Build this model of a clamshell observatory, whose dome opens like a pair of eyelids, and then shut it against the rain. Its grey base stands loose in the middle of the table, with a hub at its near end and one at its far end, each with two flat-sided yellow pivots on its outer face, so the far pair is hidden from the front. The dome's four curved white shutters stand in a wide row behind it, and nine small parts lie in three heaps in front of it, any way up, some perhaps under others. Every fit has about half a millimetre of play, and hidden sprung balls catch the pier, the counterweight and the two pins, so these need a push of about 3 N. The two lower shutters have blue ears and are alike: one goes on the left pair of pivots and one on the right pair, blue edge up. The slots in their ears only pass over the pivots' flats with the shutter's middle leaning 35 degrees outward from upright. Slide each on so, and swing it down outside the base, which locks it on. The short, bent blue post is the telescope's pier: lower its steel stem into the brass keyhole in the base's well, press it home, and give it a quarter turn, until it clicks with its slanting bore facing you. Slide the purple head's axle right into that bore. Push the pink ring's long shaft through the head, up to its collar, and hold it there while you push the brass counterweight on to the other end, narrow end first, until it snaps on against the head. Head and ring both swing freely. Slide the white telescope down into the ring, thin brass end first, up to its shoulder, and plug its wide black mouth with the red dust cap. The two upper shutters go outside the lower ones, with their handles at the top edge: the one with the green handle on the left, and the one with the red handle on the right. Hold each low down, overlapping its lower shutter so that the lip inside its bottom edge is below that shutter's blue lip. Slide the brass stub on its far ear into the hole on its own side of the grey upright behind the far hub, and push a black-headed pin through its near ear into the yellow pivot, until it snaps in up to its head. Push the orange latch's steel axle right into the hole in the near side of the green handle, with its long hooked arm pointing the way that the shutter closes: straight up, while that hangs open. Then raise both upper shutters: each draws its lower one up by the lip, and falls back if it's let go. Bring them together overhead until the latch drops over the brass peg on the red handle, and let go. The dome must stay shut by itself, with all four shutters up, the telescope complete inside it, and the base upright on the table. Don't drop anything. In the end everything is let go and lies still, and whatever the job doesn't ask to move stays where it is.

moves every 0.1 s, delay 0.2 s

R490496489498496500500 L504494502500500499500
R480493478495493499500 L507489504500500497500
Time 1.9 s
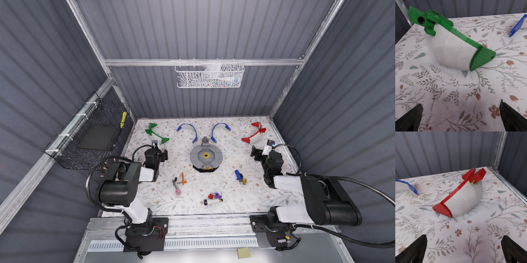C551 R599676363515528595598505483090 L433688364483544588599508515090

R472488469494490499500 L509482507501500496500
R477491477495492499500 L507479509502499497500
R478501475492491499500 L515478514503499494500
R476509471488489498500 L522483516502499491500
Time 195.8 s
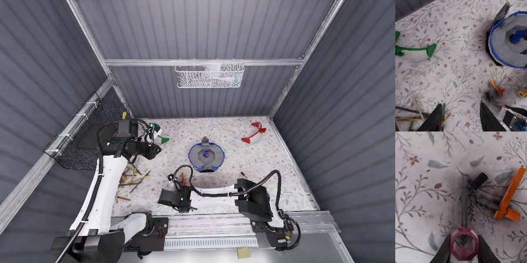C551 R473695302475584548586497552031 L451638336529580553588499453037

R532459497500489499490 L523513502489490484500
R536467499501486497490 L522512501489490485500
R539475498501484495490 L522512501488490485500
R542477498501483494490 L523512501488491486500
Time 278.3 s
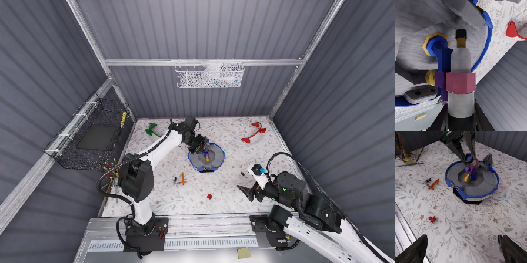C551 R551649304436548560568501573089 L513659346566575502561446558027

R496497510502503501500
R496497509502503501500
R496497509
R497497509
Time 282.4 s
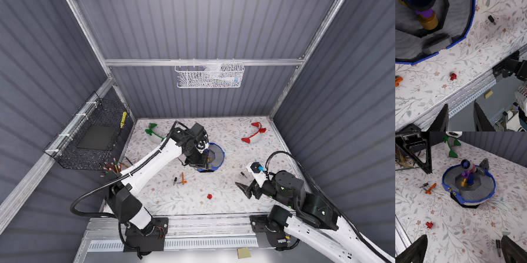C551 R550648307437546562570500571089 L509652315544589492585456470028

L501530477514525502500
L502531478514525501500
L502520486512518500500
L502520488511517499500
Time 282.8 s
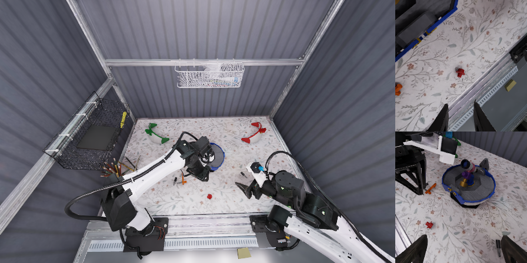C551 R550648307437546562570500571089 L509663306537592489576464446028

L502520489511516499500
L501522487510516499500
L501521488508514499500
L502516493507512498500
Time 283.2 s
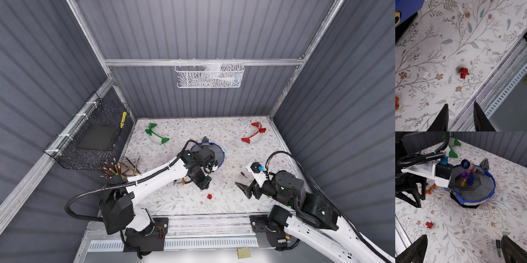C551 R550648307437546562570500571089 L510672301533594490565470430028

L502512495507510498500
L502509495506508499500
L501508494505507499500
L500508495504505500500
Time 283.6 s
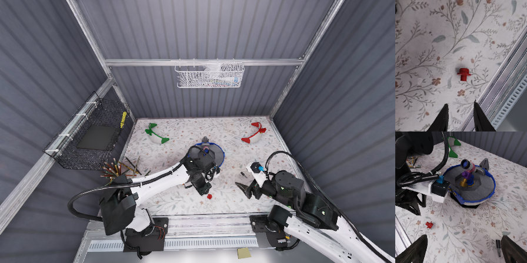C551 R550648307437546562570500571089 L510678298532594491557473422028

L499508495503505500500
L498508495503505500500
L498509494502505500500
L498508494502504501500
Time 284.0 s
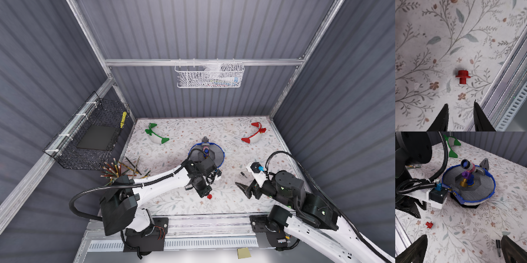C551 R550648307437546562570500571089 L511681297532594492552476418028

L498504496502503501500
L498502497
L497502498
L497502497
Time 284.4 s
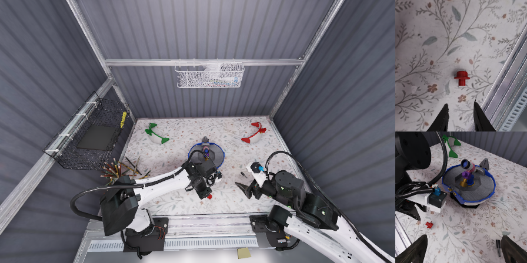C551 R550648307437546562570500571089 L511682296532594493549477416028

L497502497
L497502497
L497502497
L497502496
L497502497
L497501497
L498500499
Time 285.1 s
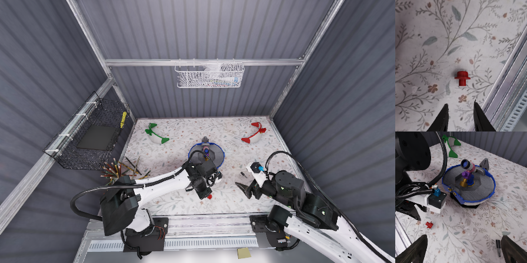C551 R550648307437546562570500571089 L511683296532595493549478416028

L498500499
L498500499
L498500499
L498500499
L498500499
L498500499
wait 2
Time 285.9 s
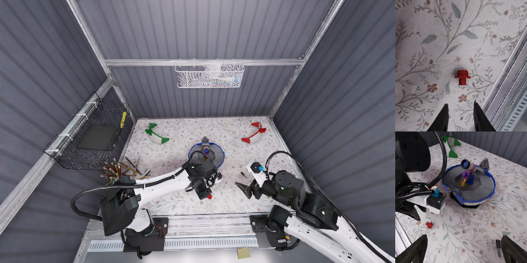C551 R550648307437546562570500571089 L511683295531595493549478416028

L500498500
L500498500
L500498500
L500498500
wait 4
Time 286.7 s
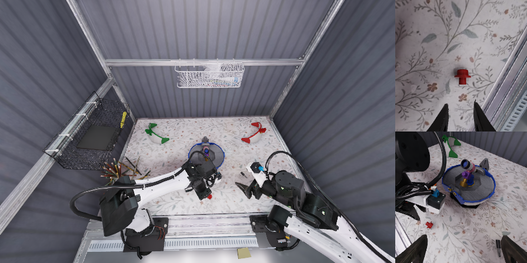C551 R550648307437546562570500571089 L511683295531595493549478416028

hold
L502508498500500499500
L505515497
L507520497
L510519499500499498500
L510517501
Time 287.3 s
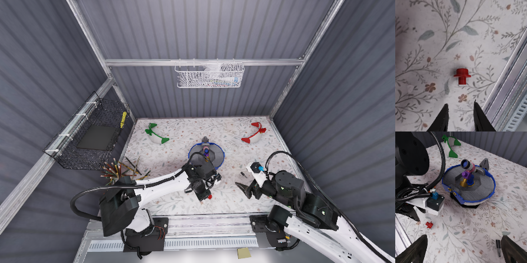C551 R550648307437546562570500571089 L510685294531595493548478415028

L508517501
L507516501
L506513501
L505513500
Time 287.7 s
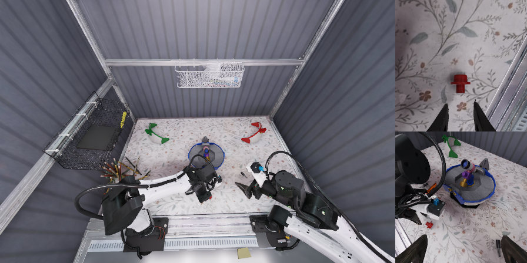C551 R550648307437546562570500571089 L512689294533594493547478415028

L505513500
L504513500
L504514500
L504514500
